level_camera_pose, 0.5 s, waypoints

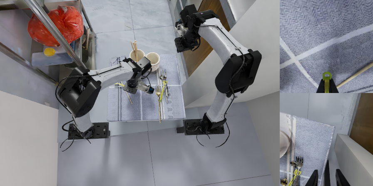R 226 669 452, -4 99 14, 96 0 29, 28. L -35 775 266, -3 100 -1, -37 -2 -93, 8. Camera 804, 1 96 30, 100 -1 0
R556667363496599514596500529028 L491694316497600499463498407008

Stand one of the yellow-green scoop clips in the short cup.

R556667363496599514596500529029 L499649325534587536514533407000
